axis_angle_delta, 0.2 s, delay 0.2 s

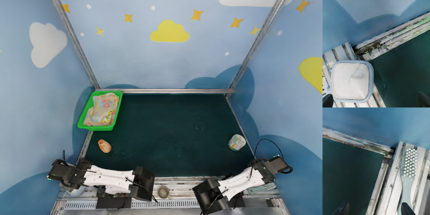R 57 -481 117, 18 -55 -82, -95 -30 -1, 59. L 59 491 132, 27 53 -81, 90 -44 1, 94. Camera -117 63 877, 64 -2 -77, -1 -100 1

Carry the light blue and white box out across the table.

right position: -4.2 0.5 -1.6; rotation: 0.55 0.22 -0.81 4.8; gripper: 5.9
left position: -3.5 -0.9 -1.9; rotation: 0.43 -0.04 -0.90 2.6
